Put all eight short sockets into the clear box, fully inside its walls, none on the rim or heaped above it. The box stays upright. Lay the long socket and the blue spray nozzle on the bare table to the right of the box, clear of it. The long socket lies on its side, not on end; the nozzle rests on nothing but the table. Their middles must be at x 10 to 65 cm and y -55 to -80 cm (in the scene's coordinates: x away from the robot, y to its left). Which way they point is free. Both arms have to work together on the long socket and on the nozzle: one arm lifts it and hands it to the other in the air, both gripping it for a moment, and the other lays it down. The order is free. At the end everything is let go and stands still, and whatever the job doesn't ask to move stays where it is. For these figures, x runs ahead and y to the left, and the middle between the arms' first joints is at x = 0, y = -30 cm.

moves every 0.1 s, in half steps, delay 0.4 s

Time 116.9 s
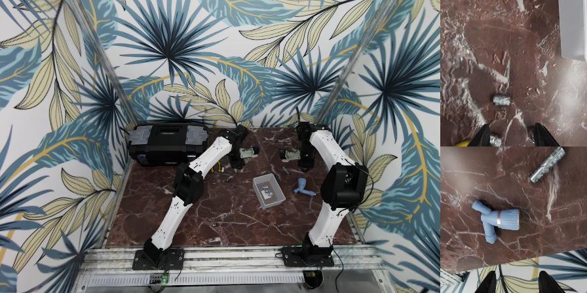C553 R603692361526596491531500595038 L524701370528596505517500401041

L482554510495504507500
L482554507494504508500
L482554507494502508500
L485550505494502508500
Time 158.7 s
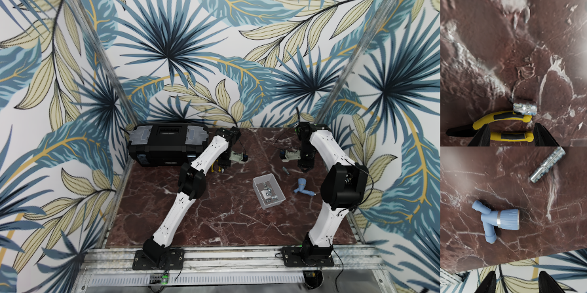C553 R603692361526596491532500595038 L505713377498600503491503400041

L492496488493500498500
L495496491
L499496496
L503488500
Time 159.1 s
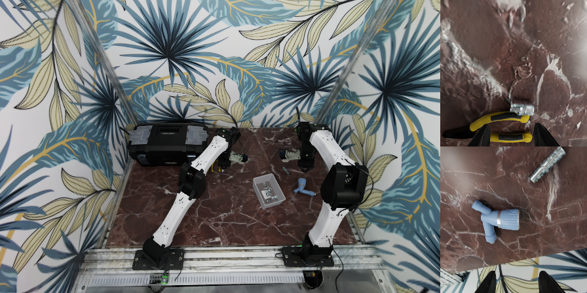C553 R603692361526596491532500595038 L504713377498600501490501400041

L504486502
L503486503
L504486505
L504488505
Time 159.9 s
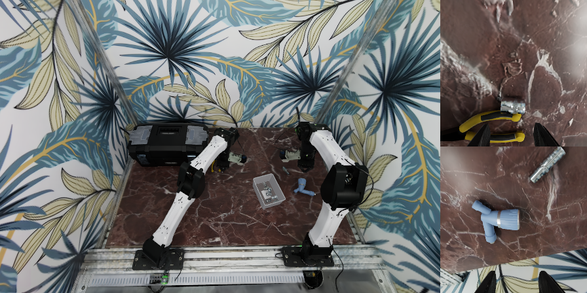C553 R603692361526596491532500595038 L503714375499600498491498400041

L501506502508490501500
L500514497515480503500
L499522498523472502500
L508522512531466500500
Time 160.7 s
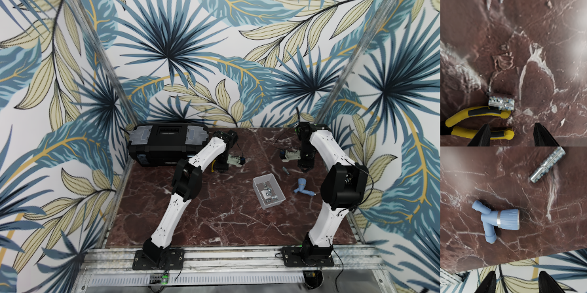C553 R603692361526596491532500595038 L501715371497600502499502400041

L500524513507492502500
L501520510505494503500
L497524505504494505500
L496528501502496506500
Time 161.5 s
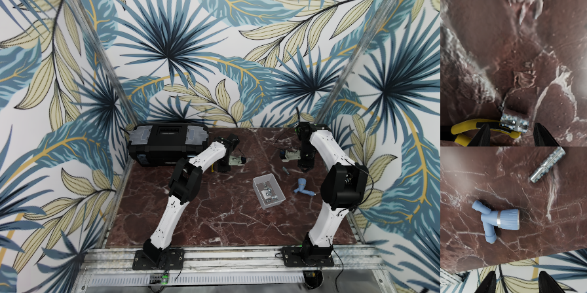C553 R603692361526596491532500595038 L504719375500599512508512401041

L494520500500496506493
L496520498500496506493
L496520498498498504486
L497520497498498504486
L499520496497500503486
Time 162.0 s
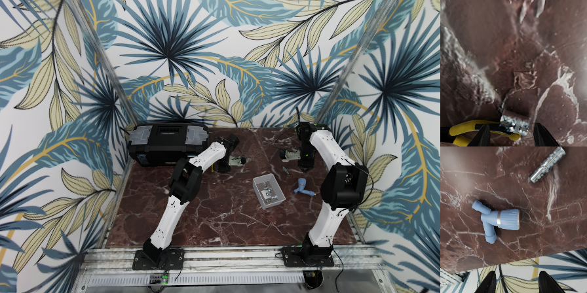C553 R603692361526596491532500595038 L503719375499599512508512401040

L499520493497500503486
L499514496497500503488
L496514495496500501491
L495516494496500501494
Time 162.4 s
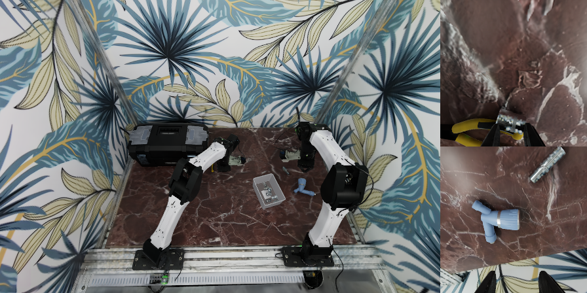C553 R603692361526596491532500595038 L503720375498599514510514401019

L495516494
L495516494
L495516494
L495516494
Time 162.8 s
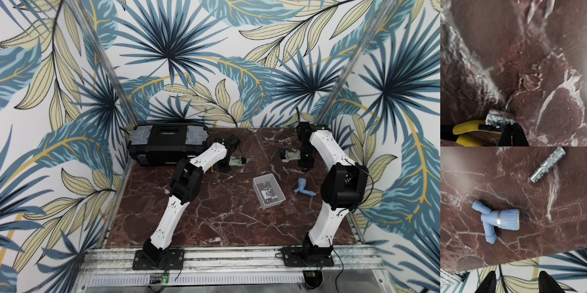C553 R603692361526596491532500595038 L504720376497599515510515402000

L495516494
L496514493
L496514493
L496514493
L496514493
L496514493
L496514493
L496514493
L496514493
L498514491
L496514493
L496514493
L496514493
L497494490496506501500
L498472488496510501500
L499460493496514501500
L501448502496516501500
L505448509499516498540
L507450515500514497540
L505460512500514497526
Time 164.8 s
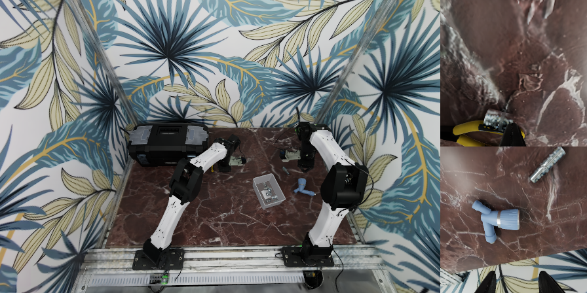C553 R603692361526596491532500595038 L503720375497599514509515401000

L505464515500512497500
L502466512500510497500
L501466510500508497500
L500466506502506496500
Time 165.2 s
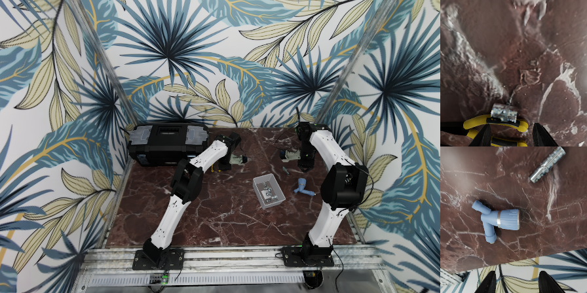C553 R603692361526596491532500595038 L505716377497599513502514401040

L501466504502504496500
L501468504502504496500
L501468504502504496500
L502472506503504495500
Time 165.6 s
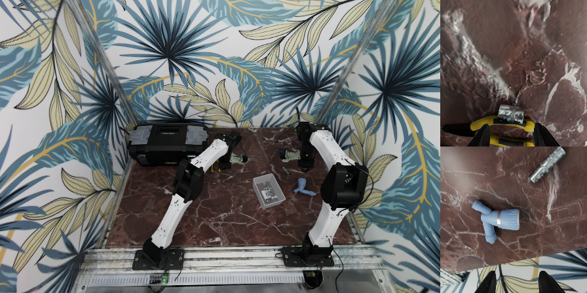C553 R603692361526596491532500595038 L504716378496599513500513401041

L503480503
L501484502
L503484500
L501484502
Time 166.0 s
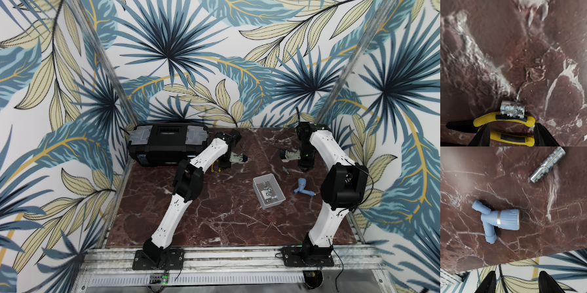C553 R603692361526596491532500595038 L504714378497599513499512401041

L501484502
L501484502
L501486502
L501490502
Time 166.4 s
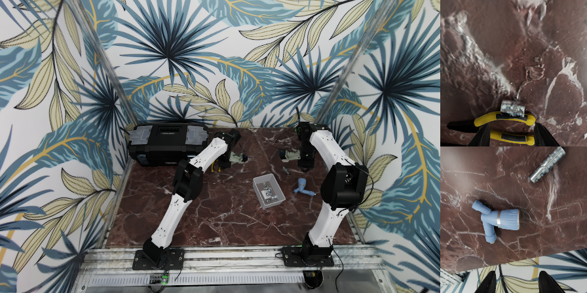C553 R603692361526596491532500595038 L504714378498599512498512401041

hold
hold
L499506498
L499504498
hold
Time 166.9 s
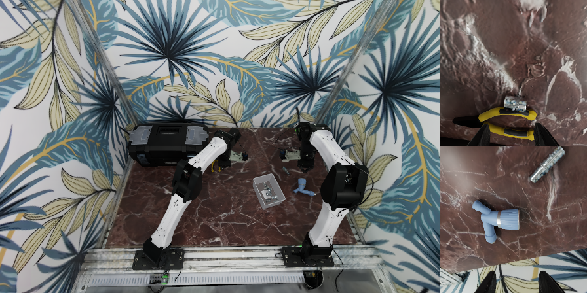C553 R603692361526596491532500595038 L505712379499599513498513401041

hold
hold
hold
L500516503
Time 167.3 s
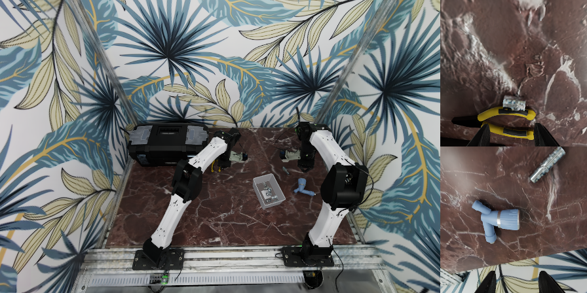C553 R603692361526596491532500595038 L504712378498599513498513401041

L498530504500502500500
L500530506
L502528509
L505522515
L505518512
L506516513
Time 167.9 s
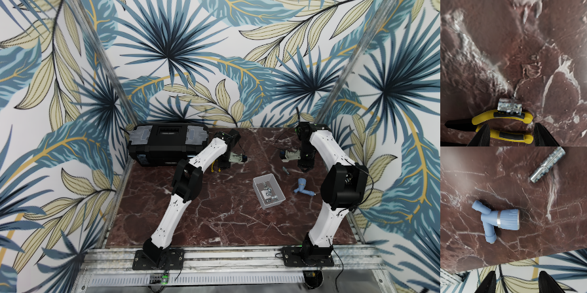C553 R603692361526596491532500595038 L504715377497599511497511401041

L505518512
L503518510
L502524509
L502524509
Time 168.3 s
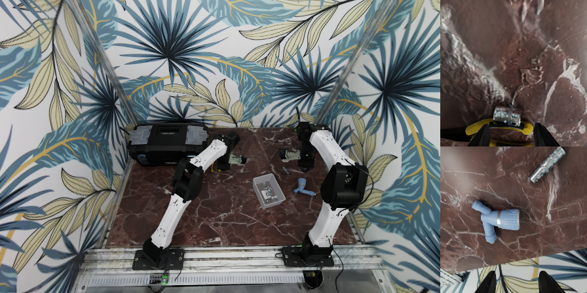C553 R603692361526596491532500595038 L504718378498599512497512401041

L502526509
L501526507
L501524507
L501524504
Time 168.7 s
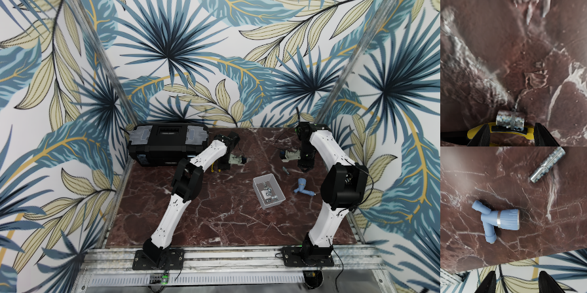C553 R603692361526596491532500595038 L504719378498599513497513401041

L500524503
L498524501
L498524501497502503493
L500522500497502503493
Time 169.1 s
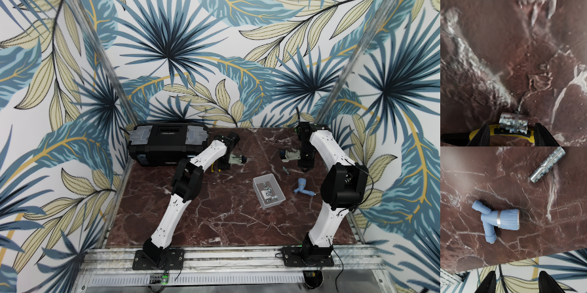C553 R603692361526596491532500595038 L504719379499599514497514401041

L500520500498502501486
L501516502498500501486
L501508502500500500486
L501506502500500500486
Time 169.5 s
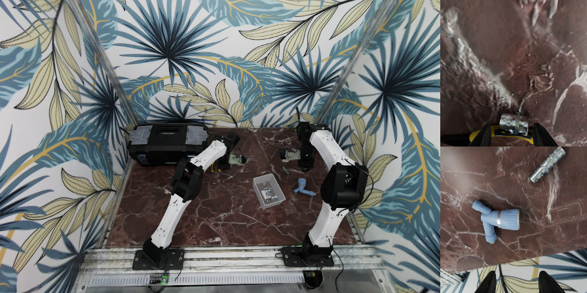C553 R603692361526596491532500595038 L504720379499599514497514401035

L501506502500500500493
L500506500498500501493
L500506500498500501493
L500506500
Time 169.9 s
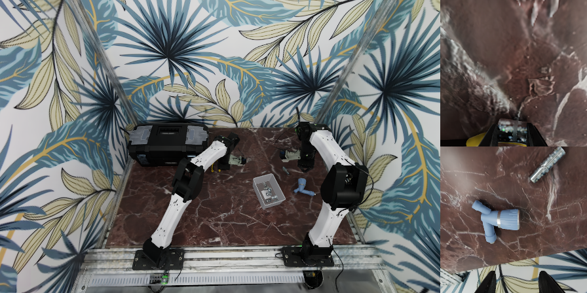C553 R603692361526596491532500595038 L504721379499599513496513401026

L497506497
L497506497
L497506497
L497506497
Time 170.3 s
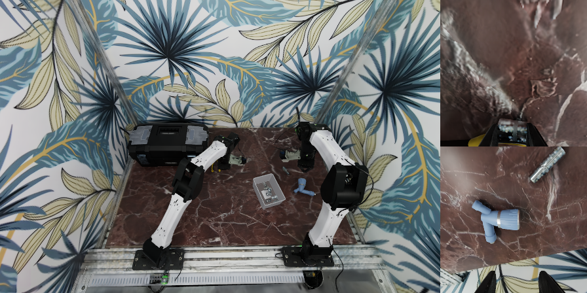C553 R603692361526596491532500595038 L504721380499599514496514401026

L497504497
L497506497
L497506497
L497504497
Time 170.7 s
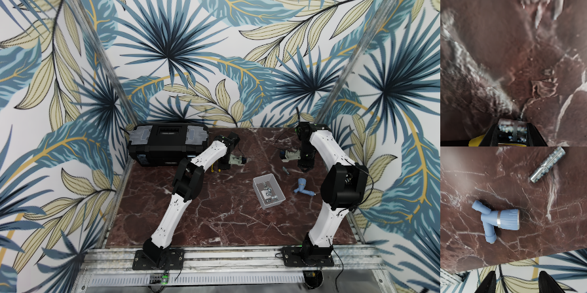C553 R603692361526596491532500595038 L504721380499599514496513401026

L497504497
L497504497
L497504497
L509460489499498496490
L520414483501496492490
L548380470504494483490
L571350460509490477490
L565370463509492479490
L580360453510492475490
L588348449514490470490
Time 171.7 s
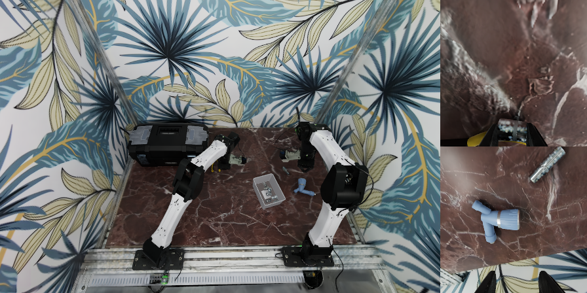C553 R603692361526596491532500595038 L505719379499599512497512401026

L567364461514488473490
L571372460514490473490
L573384462514490473490
L580392458515488471490
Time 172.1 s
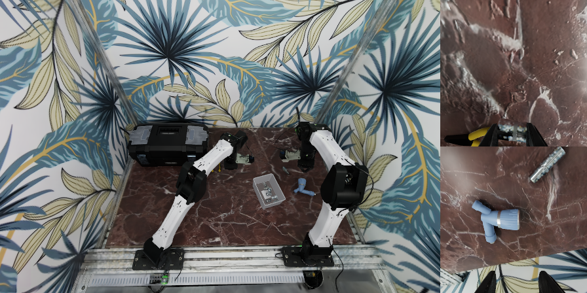C553 R603692361526596491532500595038 L514711373503599511499511401026

L567402464513490476490
L574406463514490473490
L579408467517490470490
L588410465517488467490
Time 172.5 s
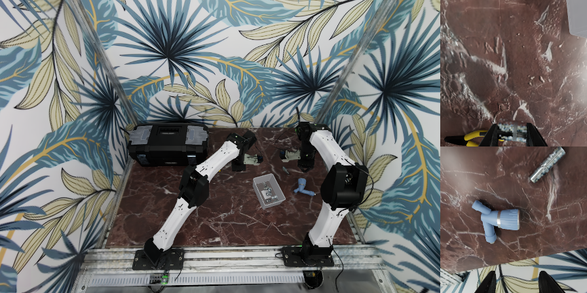C553 R603692361526596491532500595038 L524705367509599512503512401026

L576412472518490469490
L579418469517490467490
L580422471517490467490
L590422470517488464490
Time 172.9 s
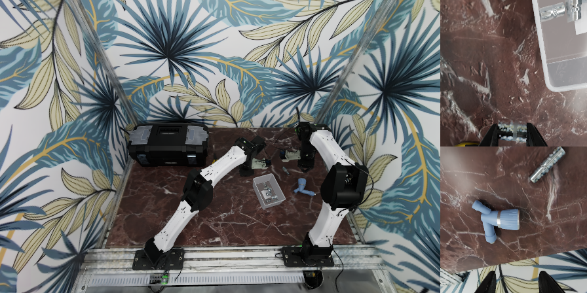C553 R603692361526596491532500595038 L535704359513598513507512401026

L583418474517492467490
L586432471516492466490
L584448473516490466490
L589462472514488464490
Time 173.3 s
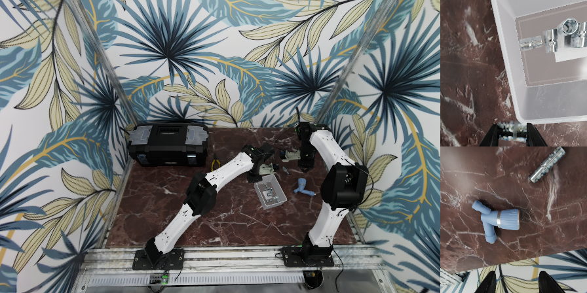C553 R603692361526596491532500595038 L543706354517598514510513401026

L574458476512492468490
L569478476511494472490
L554494477506494476490
L547506478506494479490
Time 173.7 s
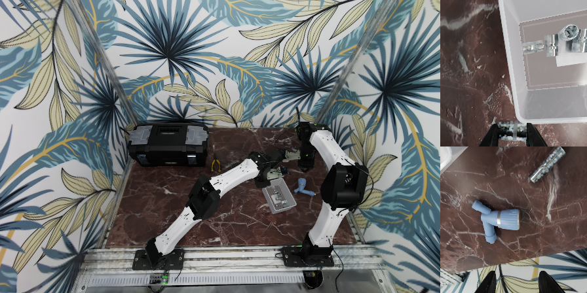C553 R603692361526596491532500595038 L552706349524595518514515402026

L542512478504496483490
L533522477502498487490
L522530476498498491490
L512536474
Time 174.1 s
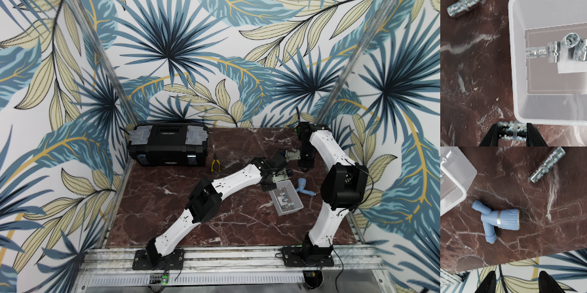C553 R603692361526596491532500595038 L560706348533591523518518403026

L507542471494500500490
L501542470493500504490
L496548467492500506490
L506518479
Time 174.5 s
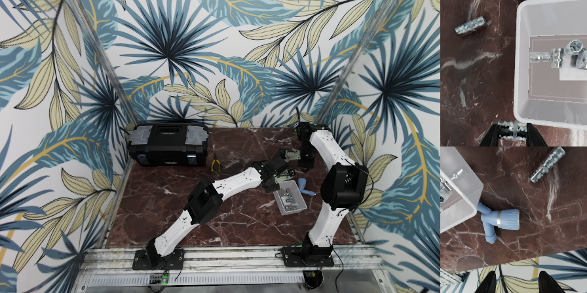C553 R603692361526596491532500595038 L565706348541587527522520404026

L519474494504498486490
L528450502507498481490
L528446502507498481490
L524446501507498484490
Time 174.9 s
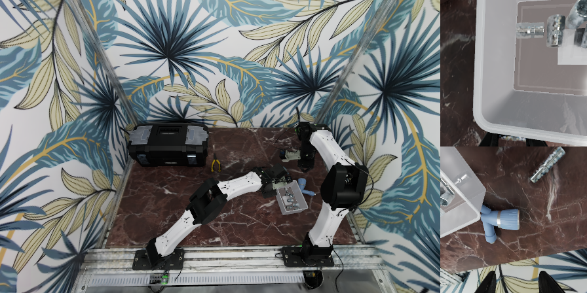C553 R603692361526596491532500595038 L562719344535591522520516403026

L521446500505498485514
L520446499505498485512
L520446499507500486509
L521442500507500486500
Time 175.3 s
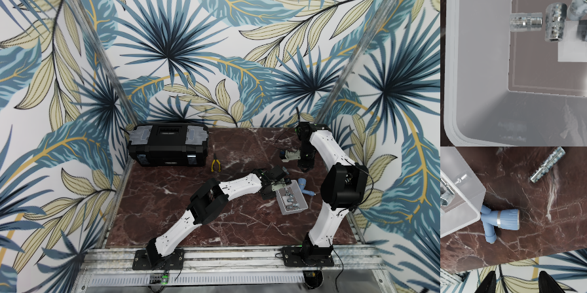C553 R603692361526596491532500595038 L562721344535591522521516403026

L521438503508500485500
L518446506507500486500
L511464507505500490500
L503492503
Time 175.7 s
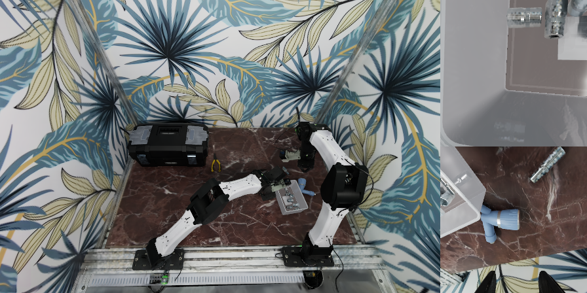C553 R603692361526596491532500595038 L562722344535591522521515403038

L497512500
L494516500
L494514500
L494514500
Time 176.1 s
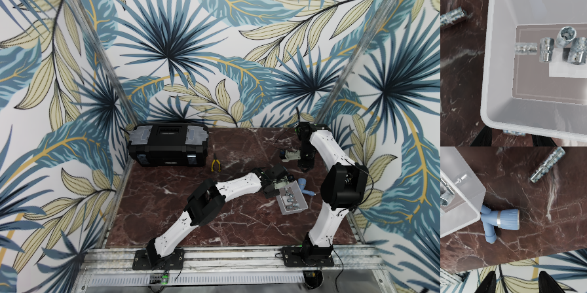C553 R603692361526596491532500595038 L566713344542587526522517404038

L496514498
L497514500
L497512500
L497510500
L497510500
L497510500
L497510500
L497510500
L497510500
L497508500
L498504501
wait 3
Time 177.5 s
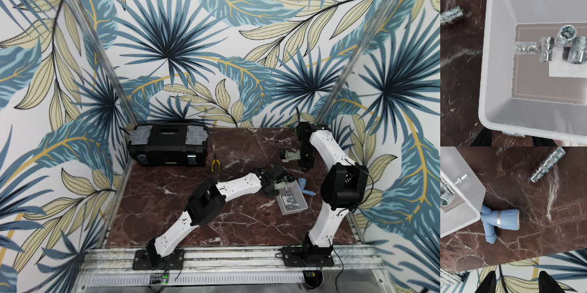C553 R603692361526596491532500595038 L565714344542587525522517404038

hold
L497456497
L493418495
L481382490
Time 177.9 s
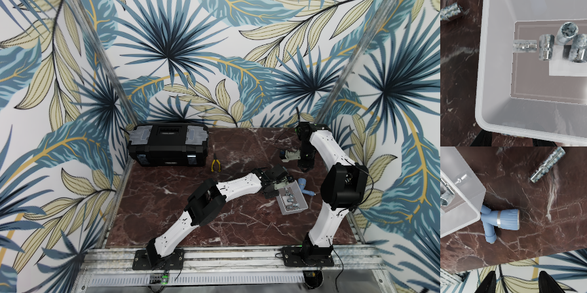C553 R603692361526596491532500595038 L565715344541588525522517404038

L470358483
L470380483
L484402490505498493500
L495434497505500493500
L497458497
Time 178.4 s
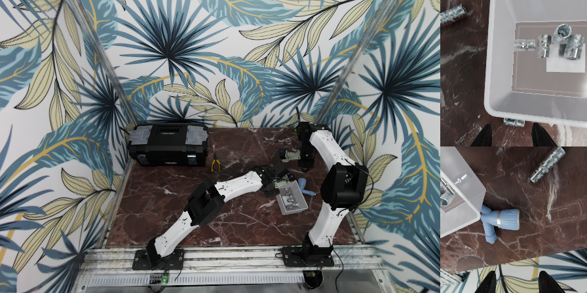C553 R603692361526596491532500595038 L564709343539589523521516404038

L499460498503500495500
L501458502503500495500
L503458500505500493500
L504460502505500493500
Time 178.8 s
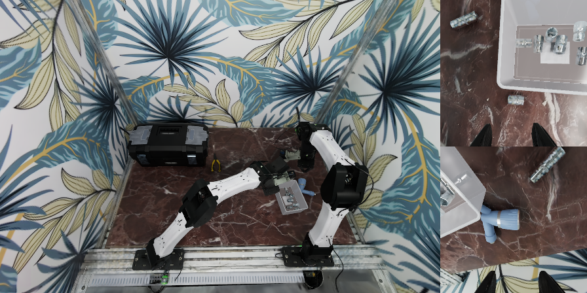C553 R603692361526596491532500595038 L561700342539589523521516404038

L504472502503500495500
L503488500
hold
L499510498
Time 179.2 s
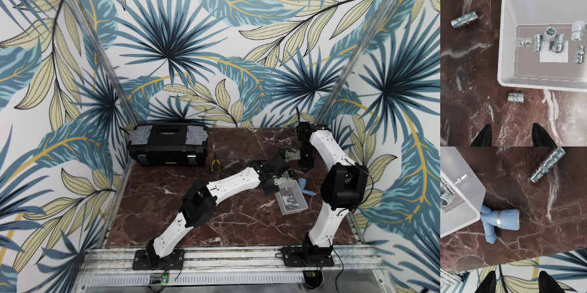C553 R603692361526596491532500595038 L560698341539589524521516404038

L499510498
L500508500
L499508498
L500508500
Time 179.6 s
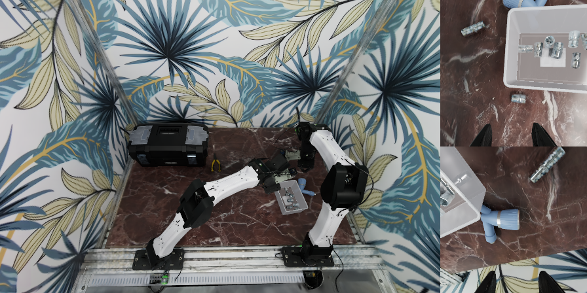C553 R603692361526596491532500595038 L561694342541588525522517404038

L500508500
L500508500
L500508500
L500508500
L471508496
L441506495
L421500496
L423472505505500490500
L428458514508500485500
L431464511508500485500
R472504489501492502500 L434472509508502488500
R446506477501484502500 L434480506507504489500
